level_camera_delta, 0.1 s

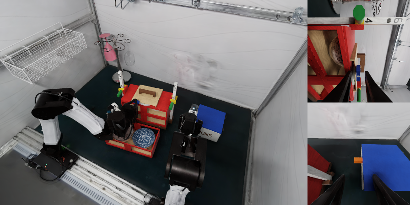R 202 710 539, 36 42 83, 92 -1 -39, 66. L -96 635 586, 31 0 95, -1 -100 0, 31. Camera 817, 0 73 68, 100 0 0

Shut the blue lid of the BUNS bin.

R501506499499502500499 L500500500500500500501
